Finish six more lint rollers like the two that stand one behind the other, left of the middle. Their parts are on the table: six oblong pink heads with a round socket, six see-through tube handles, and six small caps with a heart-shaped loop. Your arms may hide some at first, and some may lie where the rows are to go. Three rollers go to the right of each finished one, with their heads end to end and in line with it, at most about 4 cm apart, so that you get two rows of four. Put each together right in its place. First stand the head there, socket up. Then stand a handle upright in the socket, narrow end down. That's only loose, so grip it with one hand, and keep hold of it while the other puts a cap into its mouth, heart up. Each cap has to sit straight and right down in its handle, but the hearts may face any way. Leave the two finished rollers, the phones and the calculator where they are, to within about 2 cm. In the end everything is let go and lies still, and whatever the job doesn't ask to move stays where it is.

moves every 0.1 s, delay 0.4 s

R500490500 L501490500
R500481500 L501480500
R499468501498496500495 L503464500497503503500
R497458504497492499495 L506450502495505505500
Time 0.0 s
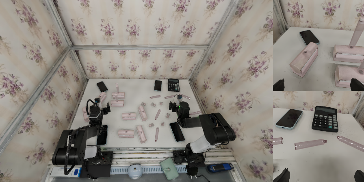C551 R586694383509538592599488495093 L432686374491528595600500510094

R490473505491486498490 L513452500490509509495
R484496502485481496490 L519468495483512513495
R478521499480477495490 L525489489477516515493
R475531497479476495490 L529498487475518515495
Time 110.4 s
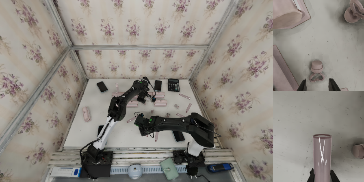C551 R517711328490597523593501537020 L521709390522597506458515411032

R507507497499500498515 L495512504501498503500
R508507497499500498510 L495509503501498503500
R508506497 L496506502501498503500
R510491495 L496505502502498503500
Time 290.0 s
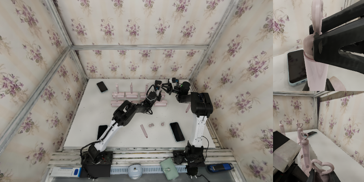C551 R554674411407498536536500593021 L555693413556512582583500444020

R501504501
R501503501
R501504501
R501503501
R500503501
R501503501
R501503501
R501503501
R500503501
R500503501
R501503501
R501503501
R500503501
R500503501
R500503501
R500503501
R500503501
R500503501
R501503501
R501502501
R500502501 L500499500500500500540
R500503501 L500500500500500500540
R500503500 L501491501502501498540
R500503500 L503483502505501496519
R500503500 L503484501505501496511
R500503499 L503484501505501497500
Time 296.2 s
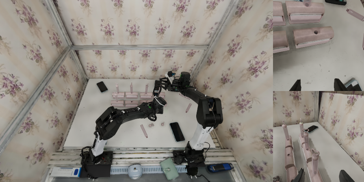C551 R544658405410521538538496593050 L543689364538574555592470476046

R475494471507492478500 L465504454474487508500
R478497473506492477500 L462507452473486510500
R482498476506492477500 L460507452473485511500
R483498478506492478500 L458508454473484511500
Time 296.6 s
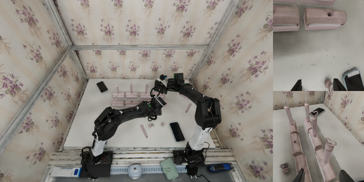C551 R536666398415543532533496594050 L538691357532584544595470489044

R484500480505491479500 L456510454473483512500
R484504481504491479500 L456514454473483512500
R484507483503491479500 L456518455473483512500
R484513484502490478500 L458522458475484513500
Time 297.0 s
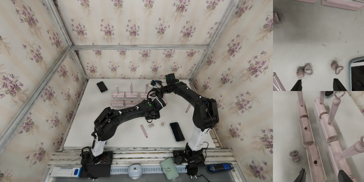C551 R528673389427564523523492597047 L532694347523594527596474506044

R485515484501490478500 L458526459476485513500
R485515485501490479500 L462525466479487513500
R486515486501490479500 L465525470482488512500
R486515488500490480500 L471518477486491511500
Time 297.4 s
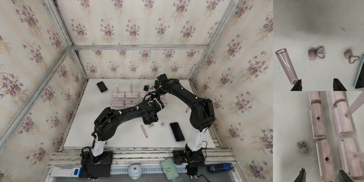C551 R522679381443581515511489599047 L527698338517598509596481523044

R487517489500490480500 L473514481489493511500
R488518492500490481500 L475510485491495510500
R491517494500491483500 L475509486492496511500
R493510498501493488500 L474509487492496511500
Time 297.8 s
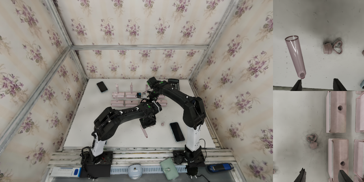C551 R517688375464593507497491600047 L523703331514599496594488533044

R494506500501494491500 L475509487493496511500
R494504500500495493500 L476508488494497510500
R492503501500495495500 L480506490495498509500
R491502501500495496500 L485503493496499507500
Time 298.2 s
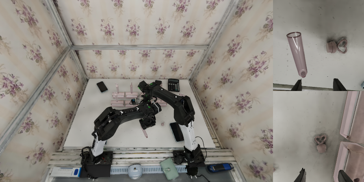C551 R513697372484599502486496599047 L522704330514599493593489535044

R492498501501496498500 L490501495498499505500
R492497501501496499500 L494500497
R492497501501497500500 L497499499
R491499502501497499500
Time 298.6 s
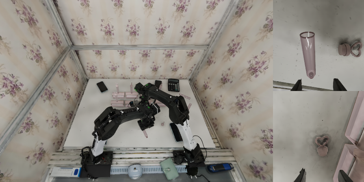C551 R513702372495600500481499598047 L518706328509599489592496538044

R490500503500497499500
R491498502500497500500
R492495500500497502500
R493492499501498503500
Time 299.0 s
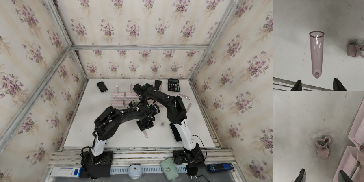C551 R513704372500600500479500598047 L516706327505599488592500539044

R492491500501498503500
R492491500501498503500
R492491500501498503500
R492492500501499504500
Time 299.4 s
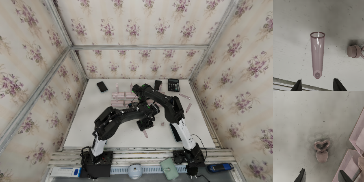C551 R512706372503600499478502597047 L516706327505599488592500539044

R494494500500499503500
R496495500
R497496500
R498498499
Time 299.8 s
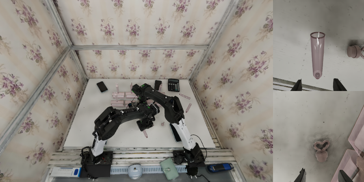C551 R512705372503600500476501597047 L516706327505599488592500539044

R499498499
hold
hold
hold
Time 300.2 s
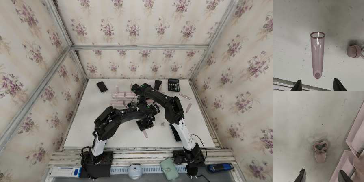C551 R511704372501600500476500597047 L516706327505599488592500539044

hold
hold
hold
hold
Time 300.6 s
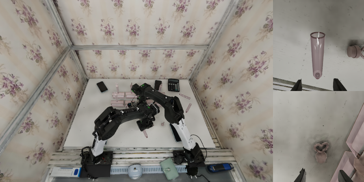C551 R510704372501600499476501597047 L516706327505599488592500539044

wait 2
R505492504501502500500 L501509498
R510485507501504500500 L502518497
R516475510500506500500 L502525497
R519467514501507500500 L504529498
R528463516501508500500 L505526498
R534465514499509500500 L505525498
R531473508498508499500 L505519498
R534476506499508499500 L504514499499501500495
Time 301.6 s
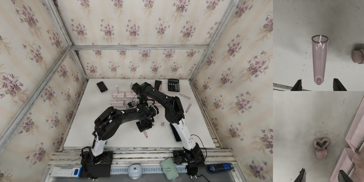C551 R512701373501600499477501597047 L515710327505599488592500539044

R538479504500509500500 L502511498499501501495
R538481503500509500500 L501510497499501502492
R542485507500511500500 L500509496498501502490
R543491510501511500500 L500509496498501502490
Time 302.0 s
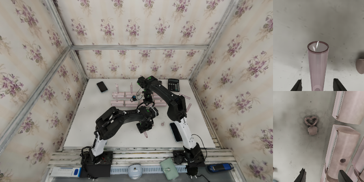C551 R521692379500600499486501599047 L516715327506599489592498540043

R535498506500509499500 L500508497499501502494
R532505508500509500500 L500504498499501501490
R528509513501508500500 L501501499500501500490
R525513513502508500500 L500500500500500500490
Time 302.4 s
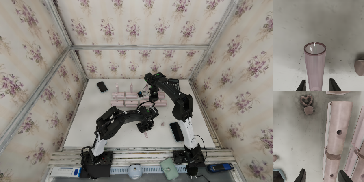C551 R532686381500600500496500600047 L516716327506599489592498539031

R522515513502507501500 L500500500500500500490
R513510510502505501500 L500500500500500500495
R505503508503502501500 L500500501500500500495
R500499506504501501500 L500485501500500500495
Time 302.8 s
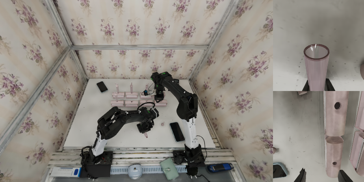C551 R543688383501600498505502600047 L516717326505599488592500539020

R500499505503501501500 L500470500500500500505
R501499503 L500463501
R501499503 L499456506506503500500
R500499502 L495452510512506500500
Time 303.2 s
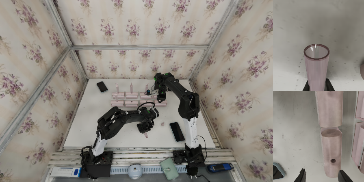C551 R548691385501600497510503599047 L516717326505599488592500539019

L490453521518509501500
L488456531522512502500
L485463542524513503500
L483468548525513504500
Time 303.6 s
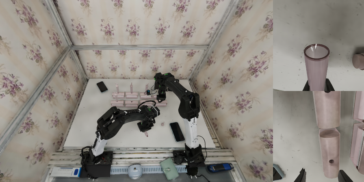C551 R547691386500600499510501600047 L517711327503599489592501538019

L487473540520510502500
L487471544522510502500
L487470547523511502500
L489474539520509501500
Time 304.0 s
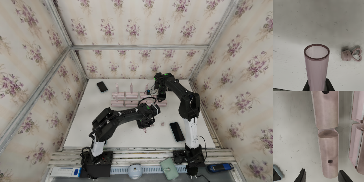C551 R547691386500600500510500600047 L514703333500600506596498527020

L486473542521510501500
L485472545523511502500
L489474539520509501500
L490470543523509501500
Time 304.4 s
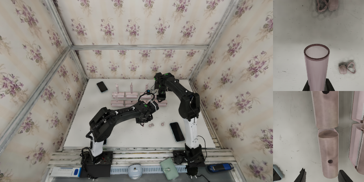C551 R547691386500600500510500600047 L510699343499598522599498517020

L490467546525510501500
L490470539522508501500
L489466544524508501500
L490463548526509501500
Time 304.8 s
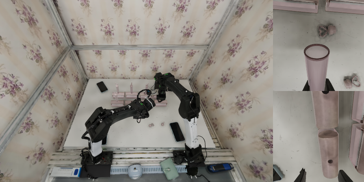C551 R547691386500600500510500600047 L506696353498594535600499507020

L492466541523507500500
L491462545524508501500
L492458547526509501500
L493460542524507500500
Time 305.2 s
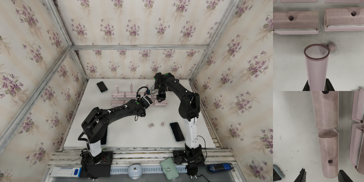C551 R547691386500600500510500599047 L503693361500587549600502497020

L491458545526508500500
L492456546528509500500
L494459539525507499500
L494462536525506499500
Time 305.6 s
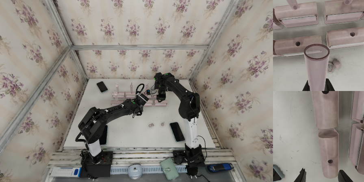C551 R547691386500600500510500599047 L500690371502580561599506488020

L496465534526507498500
L494473530526506498500
L493475528524505498500
L499470523521504496500
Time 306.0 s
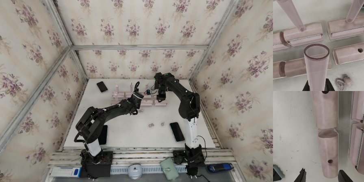C551 R547691386500600500510500599047 L497688380505570571597512481020

L502470521518503495500
L502475519514501494500
L500481516512501494500
L500484514510500495500
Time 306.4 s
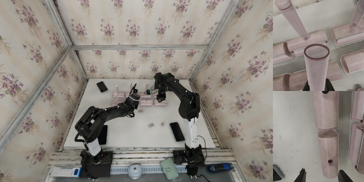C551 R547691386500600500510500599047 L494691385508561579595519476020

L499488512508500495500
L499489513508500495500
L498490513508500495500
L498489512507500496500
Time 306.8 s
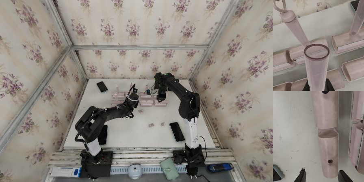C551 R547691386500600500510500599047 L494689387510555583595519476020

L500485511507500496500
L501482511508500495500
L502481511508500495500
L501482510508500495500
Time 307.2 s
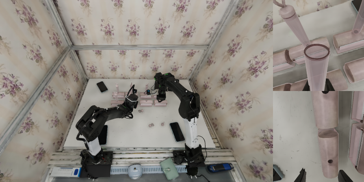C551 R547691386500600500510500599047 L493692388510555583595519476020

L501483510507500496500
L501484509506500496500
L501487506505500497500
L502490504504500498500
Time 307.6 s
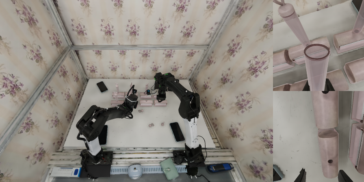C551 R547691386500600500510500599047 L493692389511554583595519475020

L502492502
L501495501
L500497500
L500498500
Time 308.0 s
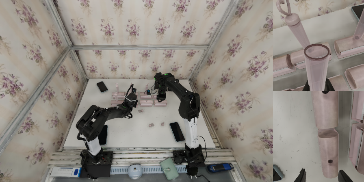C551 R547691386500600500510500599047 L493690390512551585596518476020

L500498500
L500498500
hold
hold
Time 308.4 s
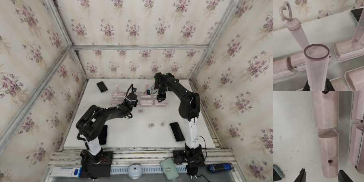C551 R547691386500600500510500599047 L493688391512549586596517476020

L500498500
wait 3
R496497492500498499500 L494495494
R492494484500496499500 L489493488500498500500
R485493472500493498500 L479490478500497500500
R478492465501491498500 L471491472499496500500
R478495472501492498500 L474497476498496501500
R473502477502491498500 L471499478497495501500
R470509481502491498500 L466502478496493501500
R470514480501491497500 L463504475496493502500
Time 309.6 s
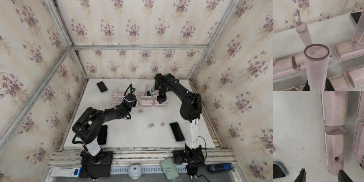C551 R547689381501600498508501600047 L490684388512547587596516477020

R462516484501490497500 L462503476496493501500
R459516490502490497500 L463503477496493501500
R461519494502491497500 L464506479496493501500
R458525502501492497500 L465509483495493501500
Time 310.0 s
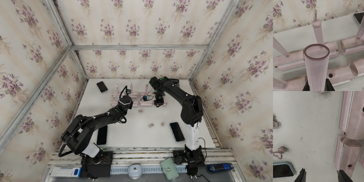C551 R539689371504600499497501600047 L482680381510546588597517480020

R460531508500493496500 L466510487495493501500
R464530510500495496500 L470512491495494501500
R471528508500496496500 L476513494495495501500
R476523506499496496500 L483513496495497501500
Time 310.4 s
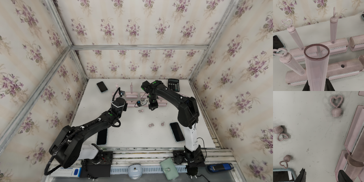C551 R528691366507600501486500599047 L472676375505545589598516486020

R480520506499497497500 L487513498495498501500
R483520504498497496500 L490513498495499501500
R489520500497498496500 L493512497496500501500
R490519499497498496500 L496511497496501501500
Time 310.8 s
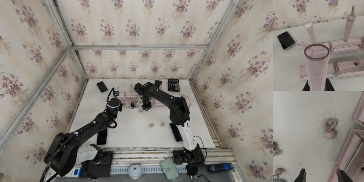C551 R518697369508600503481498598047 L463675373498545589598516493020

R490519498497498496500 L498511496496501501500
R489519499498497497500 L499512496496501501500
R488520499498497497500 L499512496496501501500
R489521498498497496500 L499511497496501501500
